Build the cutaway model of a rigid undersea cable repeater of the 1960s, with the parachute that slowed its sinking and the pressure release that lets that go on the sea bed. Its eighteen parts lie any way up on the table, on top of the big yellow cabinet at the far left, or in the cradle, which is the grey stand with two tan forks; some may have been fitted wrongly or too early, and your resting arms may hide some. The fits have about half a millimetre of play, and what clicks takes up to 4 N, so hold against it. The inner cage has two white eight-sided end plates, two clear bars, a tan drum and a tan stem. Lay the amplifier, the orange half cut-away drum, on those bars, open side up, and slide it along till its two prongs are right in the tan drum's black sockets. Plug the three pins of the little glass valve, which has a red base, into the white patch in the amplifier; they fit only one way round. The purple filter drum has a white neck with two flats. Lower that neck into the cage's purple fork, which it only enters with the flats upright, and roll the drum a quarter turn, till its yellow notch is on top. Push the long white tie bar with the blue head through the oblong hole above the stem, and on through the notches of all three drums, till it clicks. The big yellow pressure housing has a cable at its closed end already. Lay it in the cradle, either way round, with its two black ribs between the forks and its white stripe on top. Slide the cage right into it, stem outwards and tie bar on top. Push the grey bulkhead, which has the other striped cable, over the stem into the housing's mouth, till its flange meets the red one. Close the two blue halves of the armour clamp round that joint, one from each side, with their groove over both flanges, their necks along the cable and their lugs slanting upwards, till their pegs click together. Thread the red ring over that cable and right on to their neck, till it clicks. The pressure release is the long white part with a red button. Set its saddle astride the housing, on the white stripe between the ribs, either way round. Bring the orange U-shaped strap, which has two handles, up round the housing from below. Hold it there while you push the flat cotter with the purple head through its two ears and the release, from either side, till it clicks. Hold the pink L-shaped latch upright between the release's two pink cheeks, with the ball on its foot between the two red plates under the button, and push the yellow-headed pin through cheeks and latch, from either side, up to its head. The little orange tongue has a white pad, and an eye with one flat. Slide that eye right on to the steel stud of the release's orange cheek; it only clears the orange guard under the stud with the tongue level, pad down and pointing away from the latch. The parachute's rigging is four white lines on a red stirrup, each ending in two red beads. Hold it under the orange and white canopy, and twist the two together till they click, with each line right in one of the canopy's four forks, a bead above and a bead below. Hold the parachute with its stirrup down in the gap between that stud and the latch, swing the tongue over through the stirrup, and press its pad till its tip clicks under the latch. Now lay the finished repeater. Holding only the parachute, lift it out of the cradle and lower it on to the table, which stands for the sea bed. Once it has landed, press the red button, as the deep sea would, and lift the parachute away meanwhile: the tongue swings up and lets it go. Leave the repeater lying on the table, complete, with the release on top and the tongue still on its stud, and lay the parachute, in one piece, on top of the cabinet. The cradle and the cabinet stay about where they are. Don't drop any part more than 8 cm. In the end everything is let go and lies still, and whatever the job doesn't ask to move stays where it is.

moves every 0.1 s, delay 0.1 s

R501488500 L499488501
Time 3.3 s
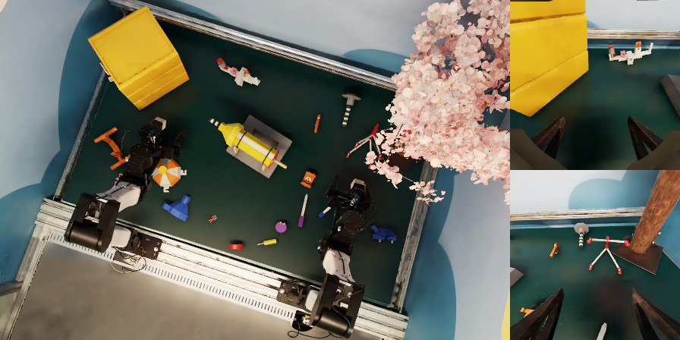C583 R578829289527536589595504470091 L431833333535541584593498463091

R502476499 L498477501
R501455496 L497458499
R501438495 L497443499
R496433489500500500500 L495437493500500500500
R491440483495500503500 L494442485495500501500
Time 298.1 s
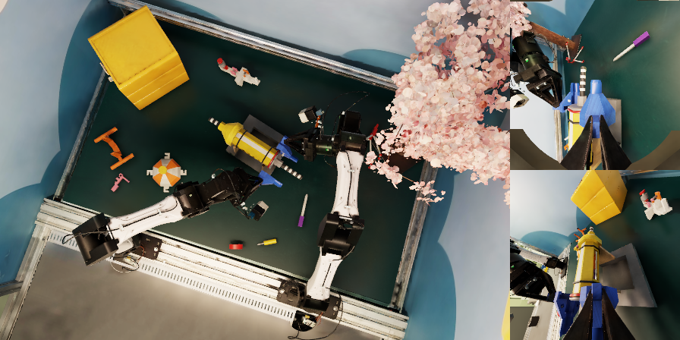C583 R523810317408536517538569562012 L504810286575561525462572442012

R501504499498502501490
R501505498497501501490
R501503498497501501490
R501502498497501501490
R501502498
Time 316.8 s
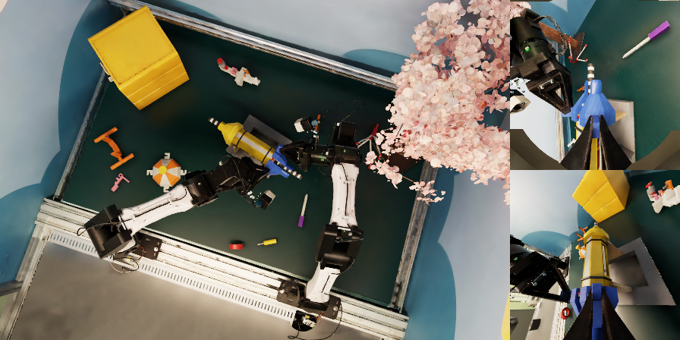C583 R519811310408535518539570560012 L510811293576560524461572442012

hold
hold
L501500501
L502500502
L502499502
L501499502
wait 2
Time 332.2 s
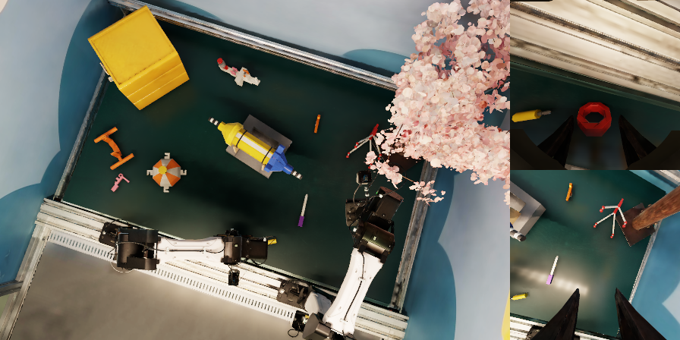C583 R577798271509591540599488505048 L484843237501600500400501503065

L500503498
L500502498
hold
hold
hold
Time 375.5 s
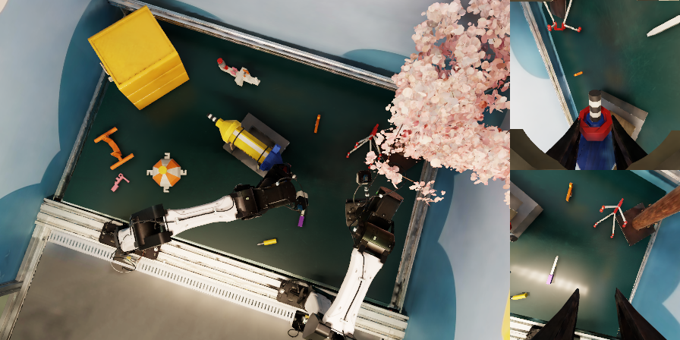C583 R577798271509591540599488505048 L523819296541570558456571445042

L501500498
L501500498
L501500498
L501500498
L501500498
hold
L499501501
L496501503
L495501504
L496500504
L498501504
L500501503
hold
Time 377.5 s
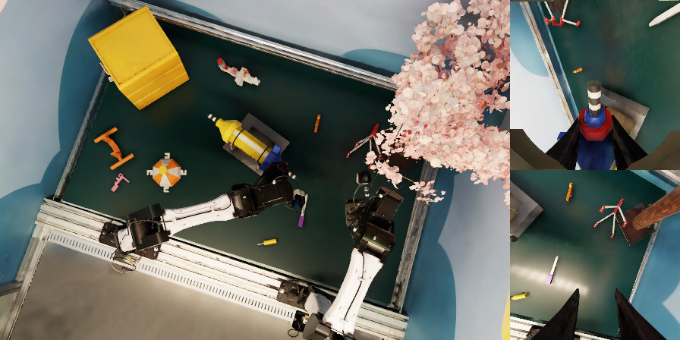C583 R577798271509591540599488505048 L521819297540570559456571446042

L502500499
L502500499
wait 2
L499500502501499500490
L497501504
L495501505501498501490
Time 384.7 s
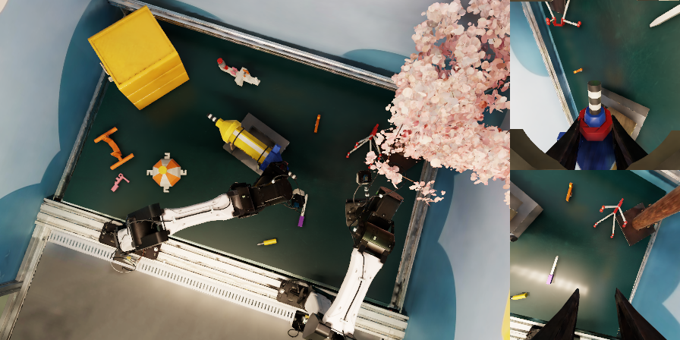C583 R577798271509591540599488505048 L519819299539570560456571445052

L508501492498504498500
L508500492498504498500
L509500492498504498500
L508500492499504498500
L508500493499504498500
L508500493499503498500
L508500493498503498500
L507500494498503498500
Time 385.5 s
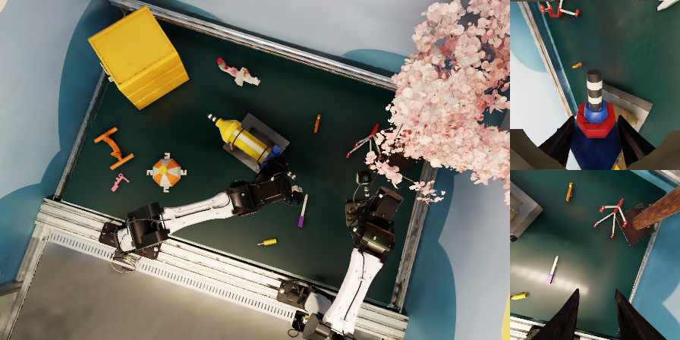C583 R577798271509591540599488505048 L518819300538570561456571445062

L507500495499502498500
L506500496
L504500497
L503501498
L502501498
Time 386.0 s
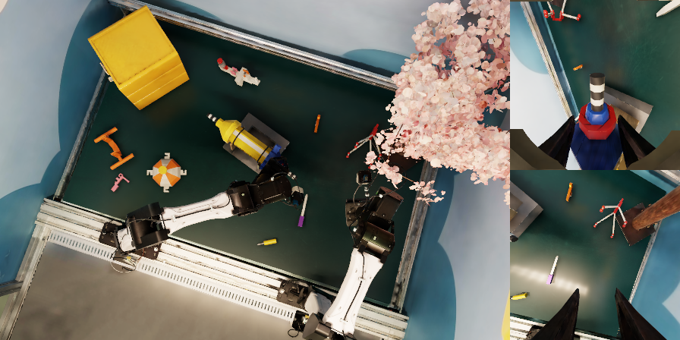C583 R577798271509591540599488505048 L519819300539570560456572446062

L501501499
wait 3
L496493493
L491484487
L491466486
L490447489
L489425501500497498500
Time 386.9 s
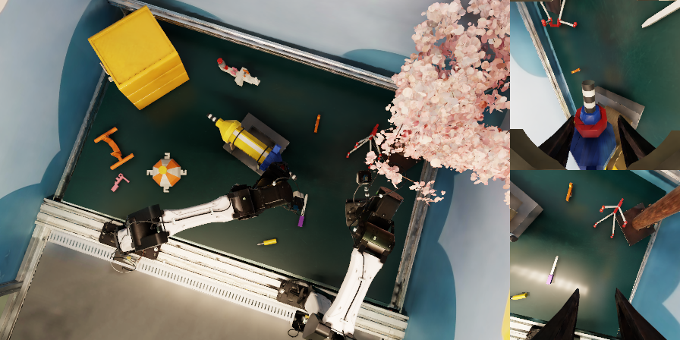C583 R577798271509591540599488505048 L520818295539571558454570445062

L487413509499494495500
L480427518495490493494
L474448523491486492494
L471475530487483492494
L473489530485483492500
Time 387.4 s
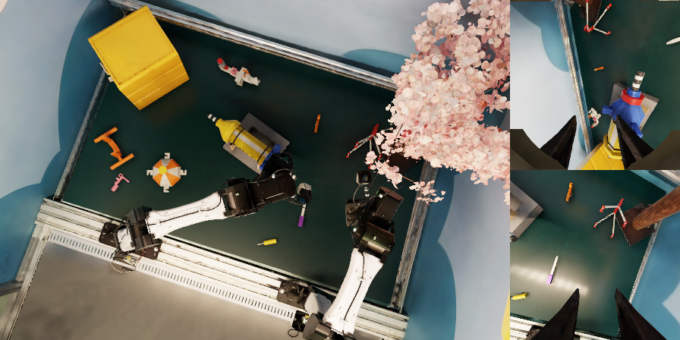C583 R577798271509591540599488505048 L521792300543568559468573440056

L480495528484483490500
L485498527484484488500
L487502528484483488495
L487505528484483488495
L487504529485483487495
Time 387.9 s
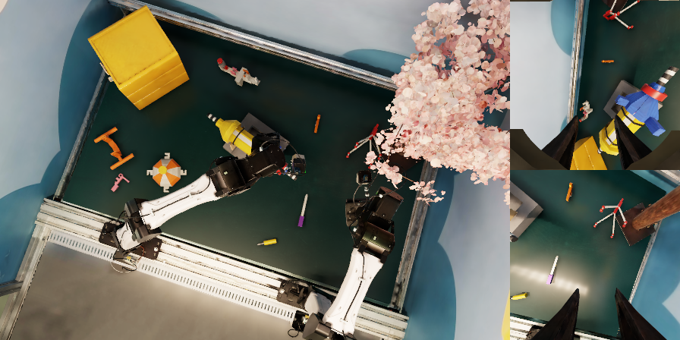C583 R577798271509591540599488505048 L515788313542571557494565424051

L487502528485483486500
L486499528485483486500
L487497529486483485500
L485498529486483485494
L484500528485483486494
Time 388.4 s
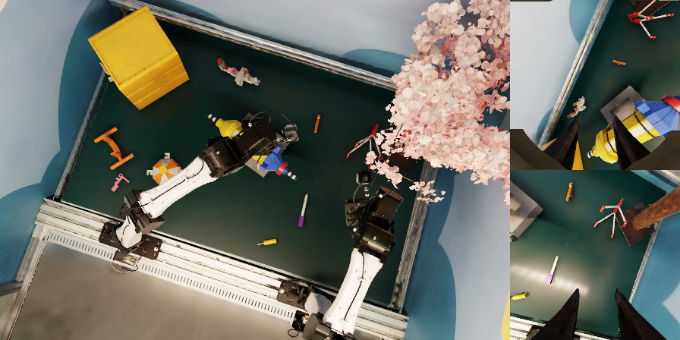C583 R577798271509591540599488505048 L510787325543572555522551417047

L483499529485483485495
L483499529485484485500
L481500527485484485500
L481499527485484485500
L481498527486484485494
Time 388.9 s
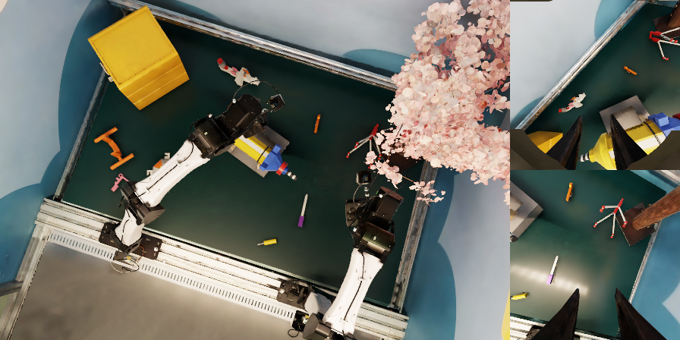C583 R577798271509591540599488505048 L504786337545571554548531418041

L480498527486484485494
L479499526485484485494
L478500526485484484500
L478503527485484484500
L478506528485484484500
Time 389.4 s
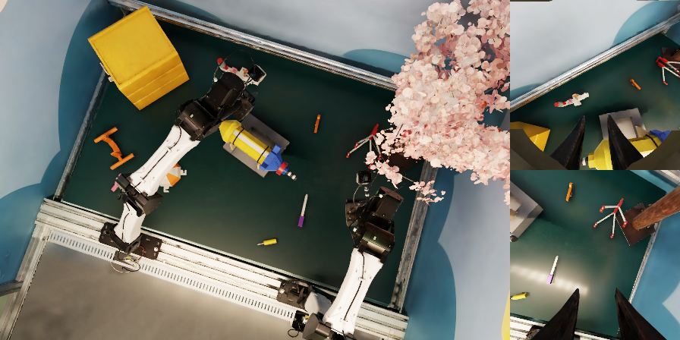C583 R577798271509591540599488505048 L496784349548570553569507428033

L480511532486484484494
L482514535487484483494
L487522535489486485500
L492528533492489486500
L496533529493491489500
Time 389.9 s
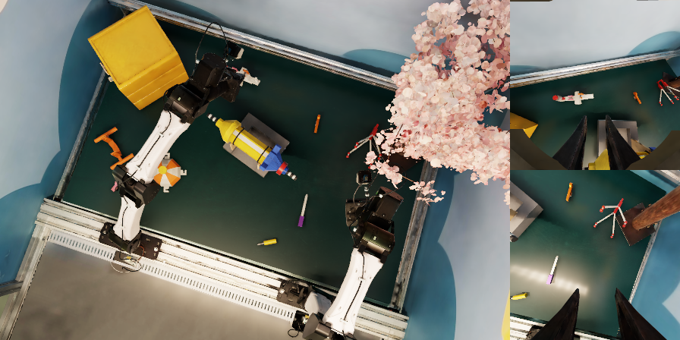C583 R577798271509591540599488505048 L488789362549569553582483445027

L501541523495494492500
L504541521497497494500
L504543518499498496500
L505543515500499497500
L504545512
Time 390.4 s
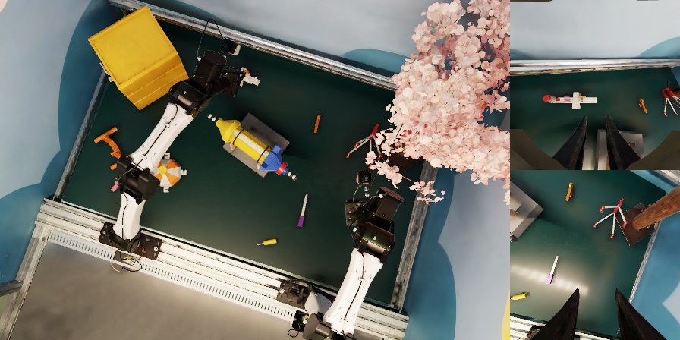C583 R577798271509591540599488505048 L489805368551569551584474452027

L503542510
L503531509502500498500
L502525507503500498500
L500521506503500498500
L499521504
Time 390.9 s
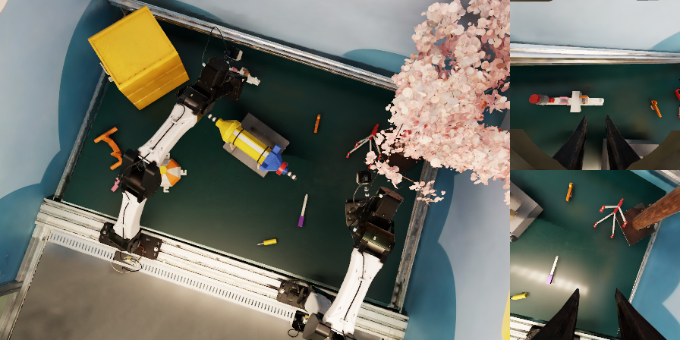C583 R577798271509591540599488505048 L490819370551569551584473452027

L498518503
L499515503
L498514502
L498514502
L497516501
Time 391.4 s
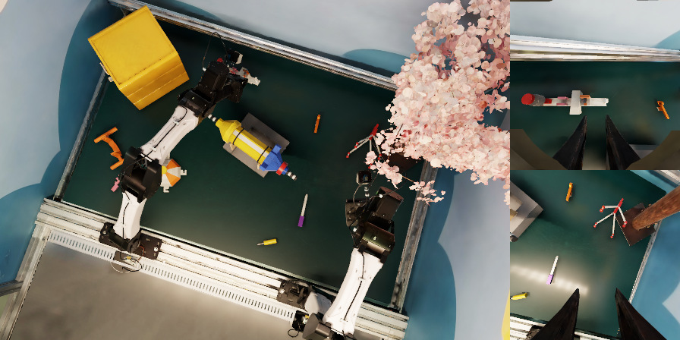C583 R577798271509591540599488505048 L490824370552568552583473452027

L497517501
L497518500
L497515500
L497513500
L497511500
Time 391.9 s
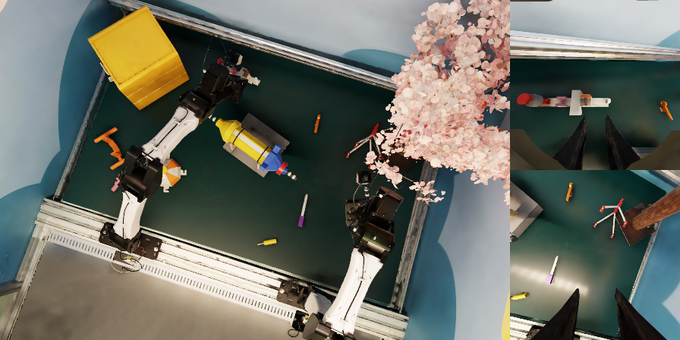C583 R577798271509591540599488505048 L490826370552567553583473452027

L496511500
L496511499
L496512499
L497510499
L498507500
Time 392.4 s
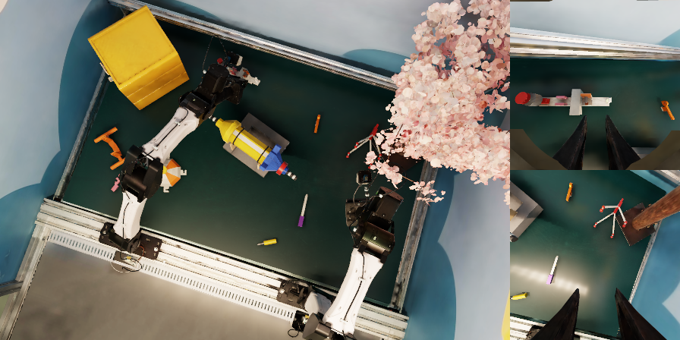C583 R577798271509591540599488505048 L490828370552567552583473452027

L498502501
L498500501
L498499502
L498499501
hold
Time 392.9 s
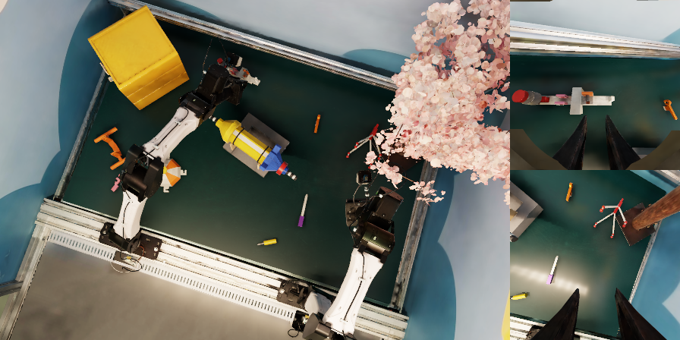C583 R577798271509591540599488505048 L489829370552568552583473452027

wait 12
L501504508
L501509514499500500500
L501509515
L501511516
L501511513498501501500
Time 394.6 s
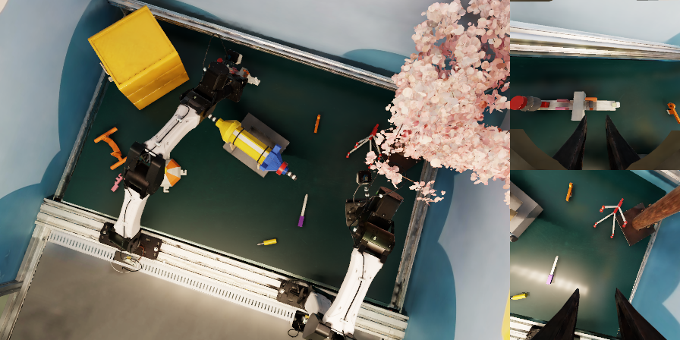C583 R577798271509591540599488505048 L490831373552568552583472452027

L504507512
L506506508
L506507504
L507507503
L508507503
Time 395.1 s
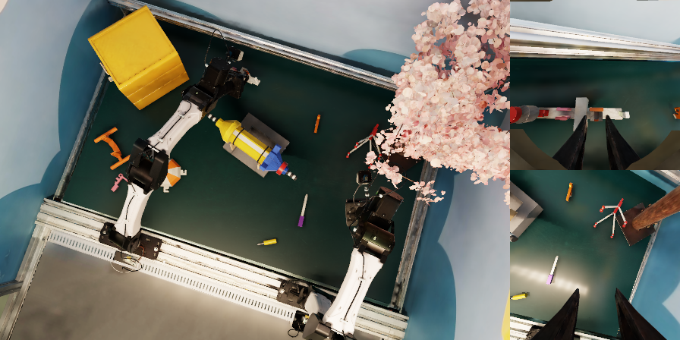C583 R577798271509591540599488505048 L491834376552568551583472452027

L507507504
L505507504
L504505503
L503503502
L503501501
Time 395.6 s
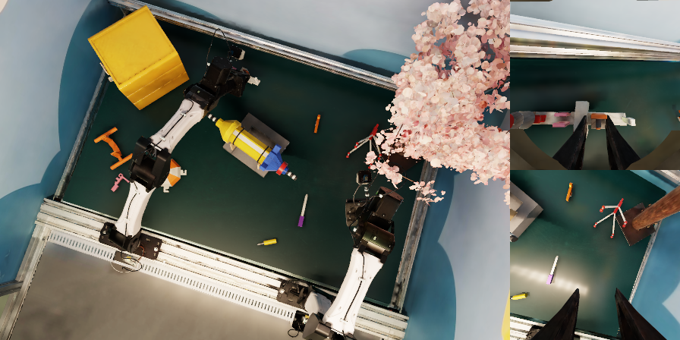C583 R577798271509591540599488505048 L492836378552568551583472452027

L502501501
L502501501
L502501501
L502502501
L501502500
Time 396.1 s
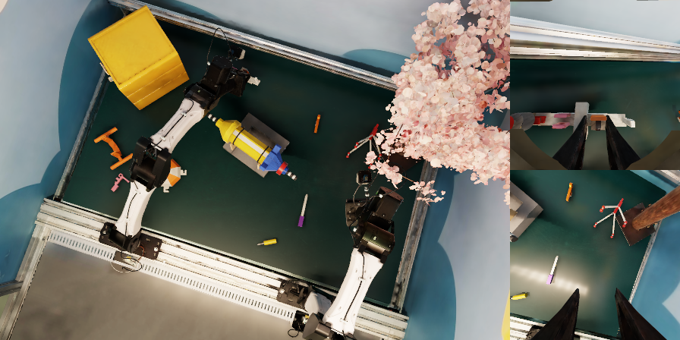C583 R577798271509591540599488505048 L492836378552568551583472452027

L501502499
hold
hold
hold
hold
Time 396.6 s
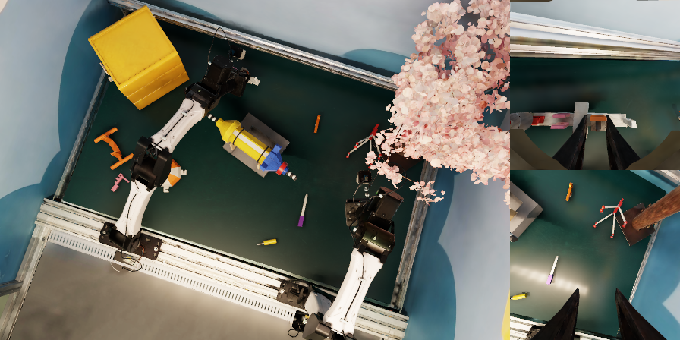C583 R577798271509591540599488505048 L492837378552569550583472452027

L500500501501500499473
L500500501501500499473
L499500501500500499483
L499500501500500500483
L499500501501500500483
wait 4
L501488500
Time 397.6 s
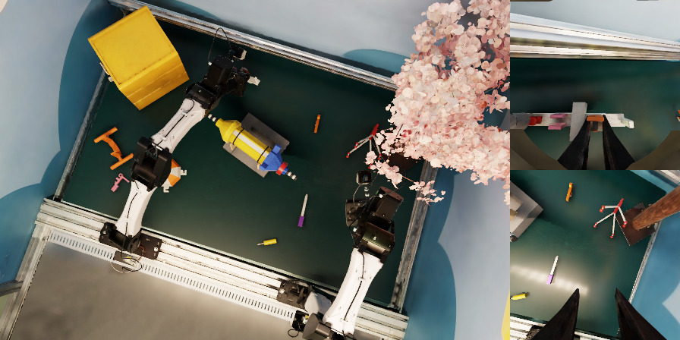C583 R577798271509591540599488505048 L493836378553569550583471452018

L501476499
L508460489500501502490
L515445481501501503490
L522433468502502504490
L525426457503502505490
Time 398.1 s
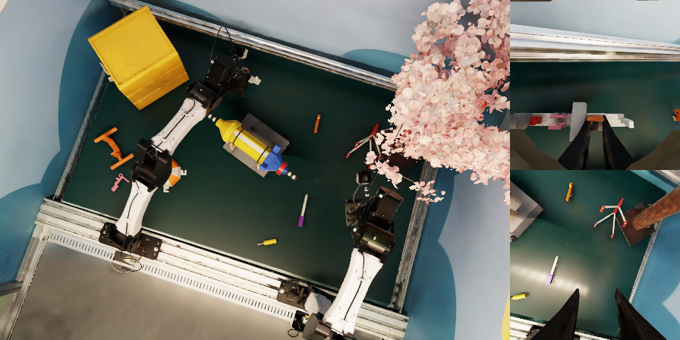C583 R577798271509591540599488505048 L494832376550571550584474452018

L515435466503501503490
L509427466504500502490
L506423465505499502490
L502421459505497503490
L498432469505497502490
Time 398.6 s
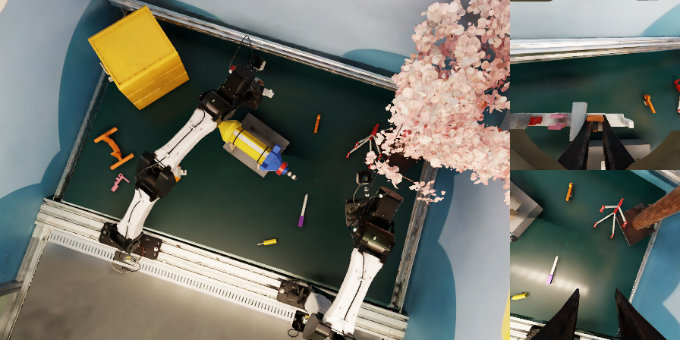C583 R577798271509591540599488505048 L504818362548574547583480447018

L501431461505499502490
L499439460505499502490
L496445457504498503490
L494447455504498503490
L491458467503498502490
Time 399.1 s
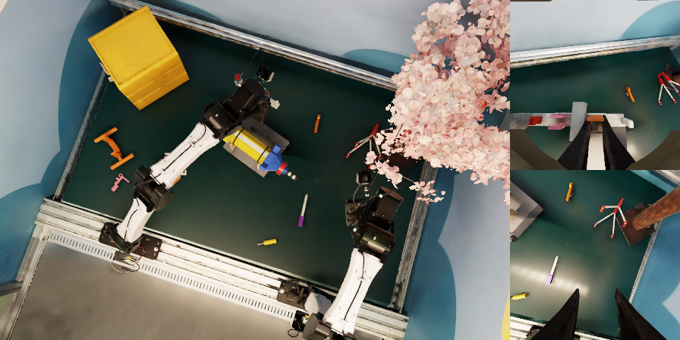C583 R577798271509591540599488505048 L509802348546574550582486445018

L488468466503498503490
L487477463503498504490
L486478456504498505490
L489473468505498502490
L490470465506498500490
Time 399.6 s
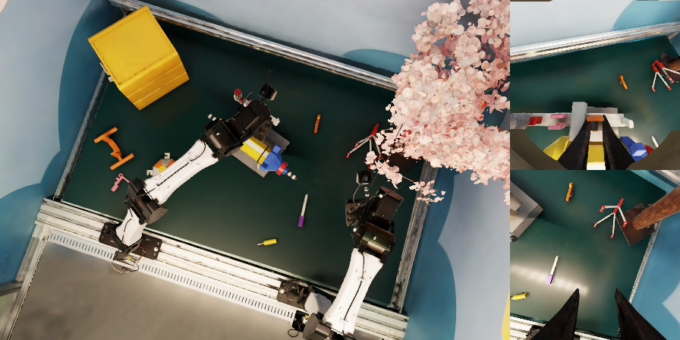C583 R577798271509591540599488505048 L508799333541576550582493443018

L486473465507498500490
L483479463507498501490
L483478467508497500490
L487476470508498498490
L488476479508497497490
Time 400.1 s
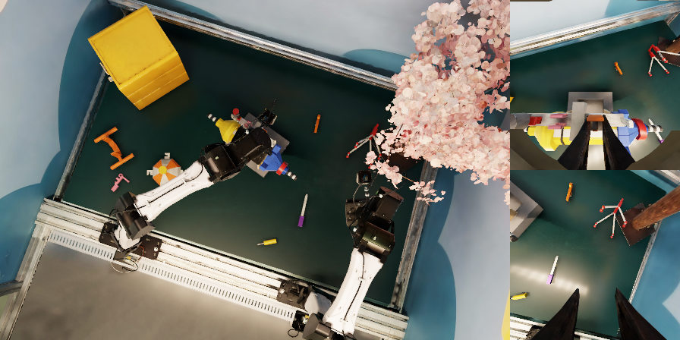C583 R577798271509591540599488505048 L506798319538577551580500440018

L488481486507497496490
L489485491506497496490
L490488492505497497490
L493488495505497496490
L495486498505497495490
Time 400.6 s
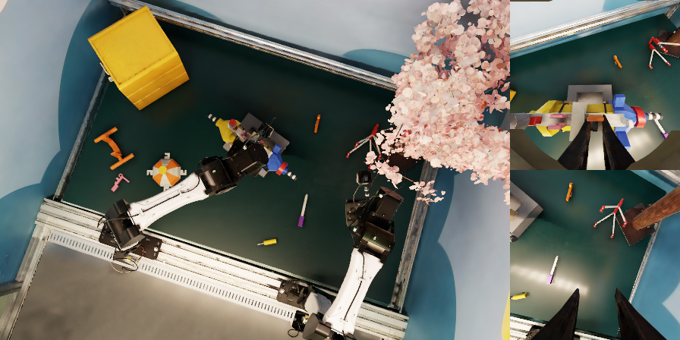C583 R577798271509591540599488505048 L503801312537575554579504439018

L495485499504497495490
L495484500504497495490
L495484500504497495490
L494486500503497496490
L495484499503498496490
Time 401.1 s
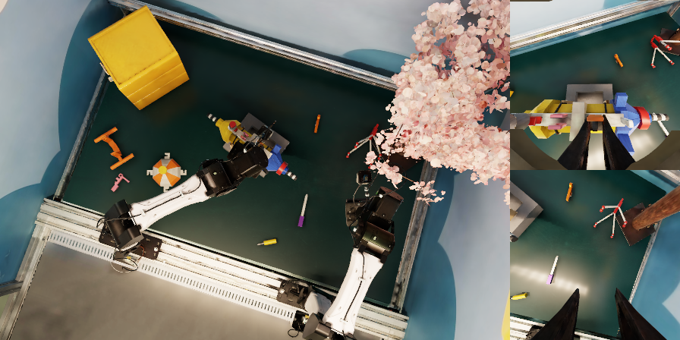C583 R577798271509591540599488505048 L503804311537575555580505440018

L495482499503498496490
L495482499503498496490
L495482499503498497490
L495482499503498497490
L495482499502498497490
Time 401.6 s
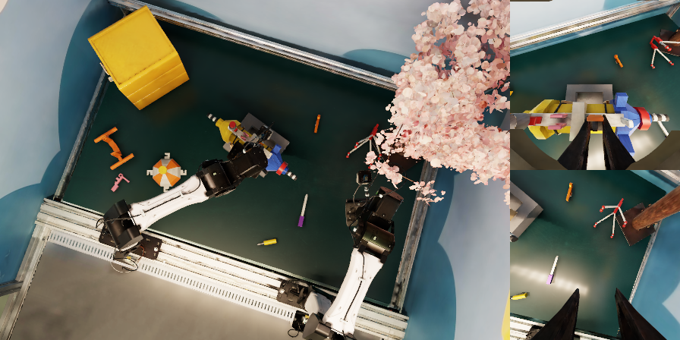C583 R577798271509591540599488505048 L503804311538574556580504440018

L495483499502498497490
L496487499502498498490
L497494499
hold
L499504500
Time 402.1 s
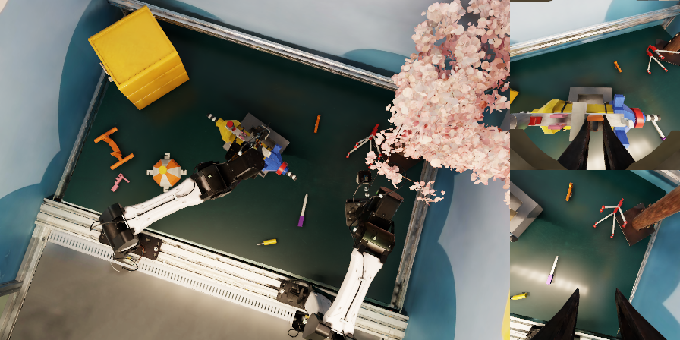C583 R577798271509591540599488505048 L502799311539571559581503442018

L499504500
L499504500
L499504500
L499504500
L500504500
L500504500
L500503500
L500503500
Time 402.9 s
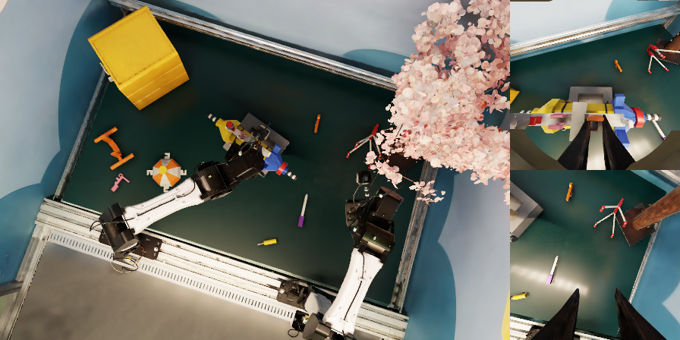C583 R577798271509591540599488505048 L502799311539571559581504442018

L500503500
L501503501
L501503501
L501502500
L501502501
L501502501
L500505501499501499490
L500508502
L500508502
L503505501499502497490
L506502502499502495490
L506503502499502494490
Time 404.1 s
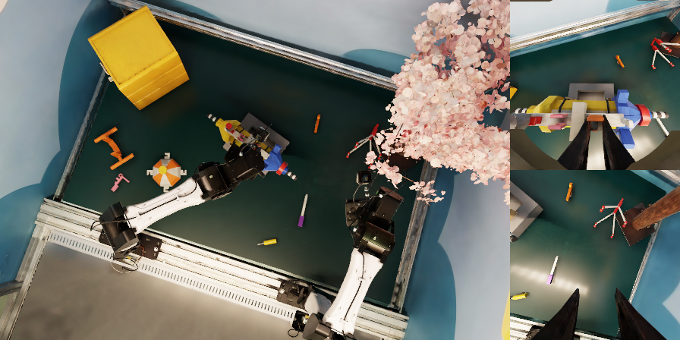C583 R577798271509591540599488505048 L501803310537573557581504442018

L505501502499502495490
L504500501499502496490
L503498499499502497490
L503499499499502497490
L503498499499502497490
L502499499499502497490
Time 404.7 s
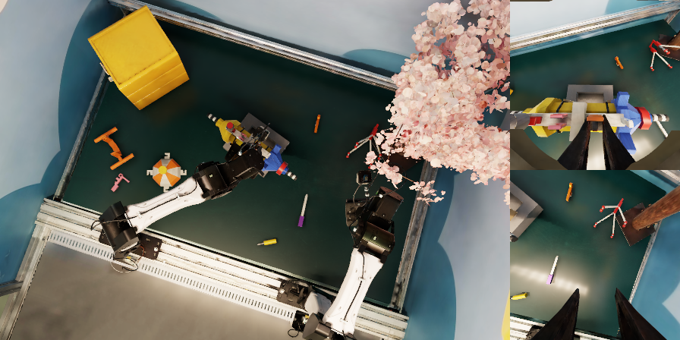C583 R577798271509591540599488505048 L502804311539572557581503442018

L502499499
L501499499
L500499498
L500499498
L500500498
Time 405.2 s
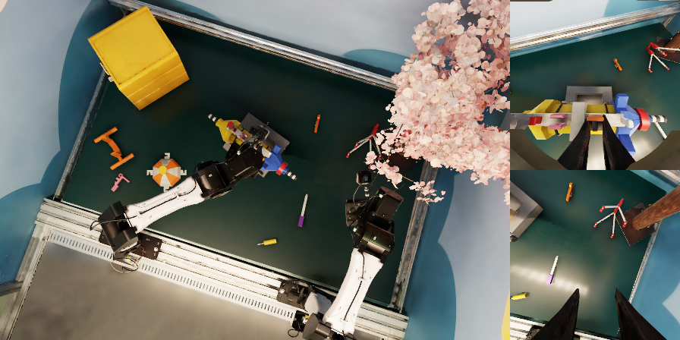C583 R577798271509591540599488505048 L502803312541571557581501441018

L500500498
hold
L500502498
L501504498
L501504499
L501504499
L501504499
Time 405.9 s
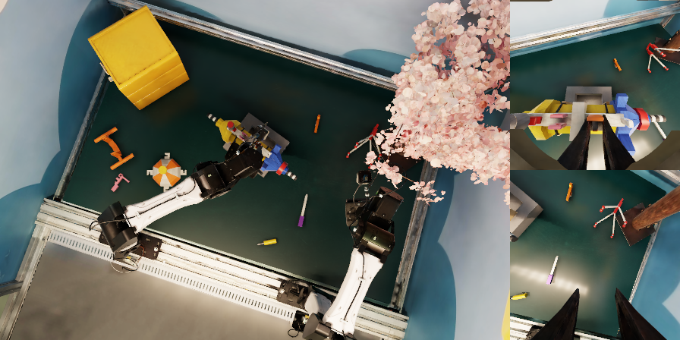C583 R577798271509591540599488505048 L502803312542571557581500441018

L501504499
L501504499
L501504499
L501504499
L501504499
L501504499
L501503497
L502501495500501500490
L501502496
L500504497
L501504497
L501504497
L501504497
L501504497
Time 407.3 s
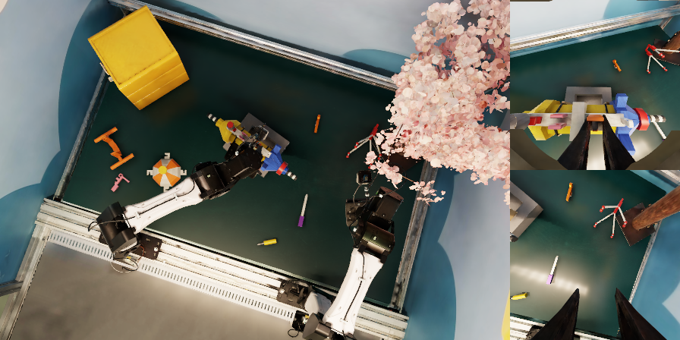C583 R577798271509591540599488505048 L502803312542570558581500441018

L501504497
L501504498
L501504497
L500504498
L500504498
L500504498
L500504498
L500503498
L500503498
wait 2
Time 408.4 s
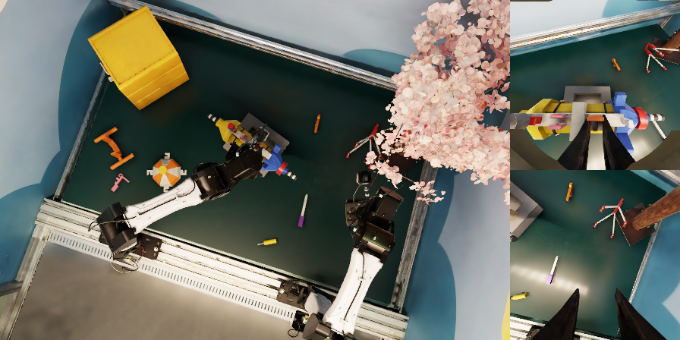C583 R577798271509591540599488505048 L502804311543570557580500440018

hold
L499501501500500501522
L499501501500500501522
L499501501500500501519
L498495504
L498495505
L498495505
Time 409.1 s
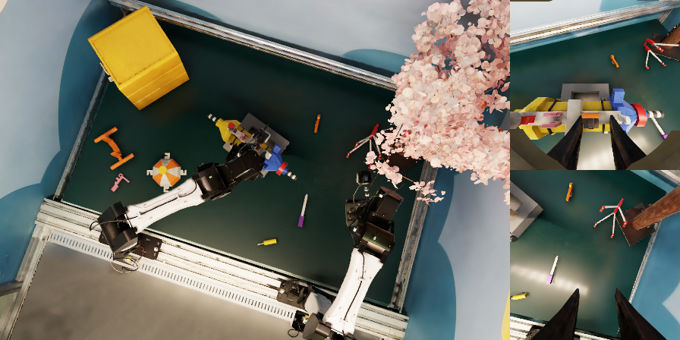C583 R577798271509591540599488505048 L503805309543572555579499439039

L498495505
L499495504
L499495504
L499495503
L500495503
L500495502
L501495502
L501495501
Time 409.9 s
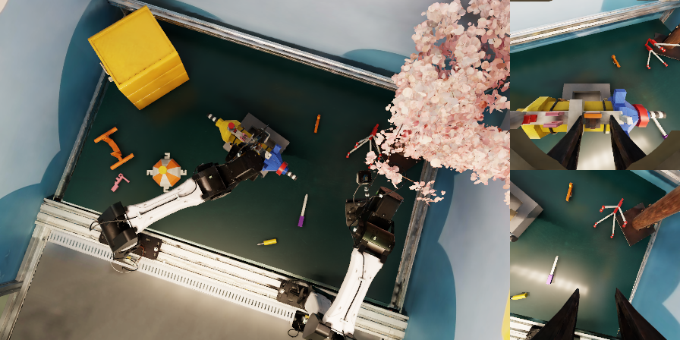C583 R577798271509591540599488505048 L502806310542572555580500440039

L502495501
L502495501
L502496501
L502496501
L501497500
L501497500
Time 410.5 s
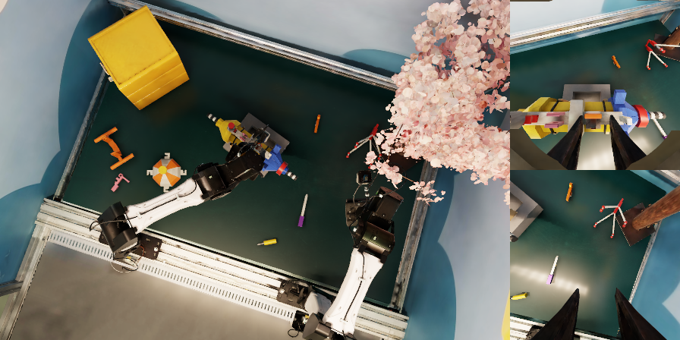C583 R577798271509591540599488505048 L503805310542571556580500440039

L501498500
L501498500
L501498500
L501498500
L501498501
L501498501
L501498500
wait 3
R490506500500501500500 L494492494
R479511499500502500500 L489484488
R471518497501504499500 L478475494498496499500
R468517495503505498500 L468468501497492497500
R475513496504507498500 L467469506496490497500
R478513496506509497495 L463472510494487496500
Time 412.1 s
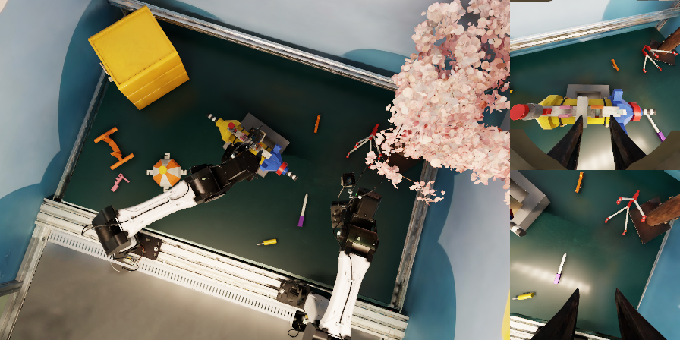C583 R567805269508592538599489506048 L499797309543570557581498442039

R478516496506510498495 L461476512493486496500
R476519494506510498500 L459478511492485496500
R476520493508511498500 L457480509491485495500
R477521492510512498500 L456481507491485493500
R480519491510512499500 L458485504491486493500
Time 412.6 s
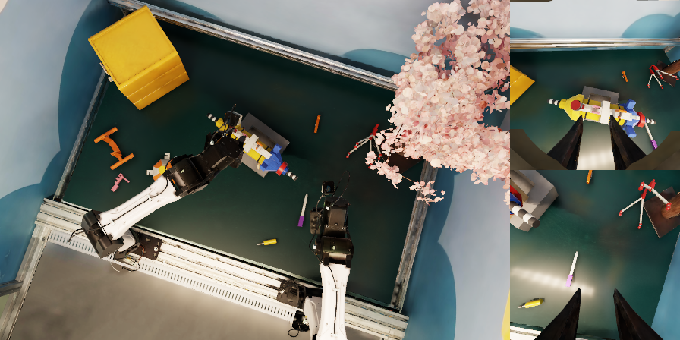C583 R554814264512591541599487501044 L486786317537569562590489458039

R482519491512512500494 L459490502491486493500
R483520491513512500494 L460494501491486493500
R484521490513512501500 L463497500491487493500
R486522490514512502500 L461501499491486493500
R488522490515513503500 L460506498491486493500
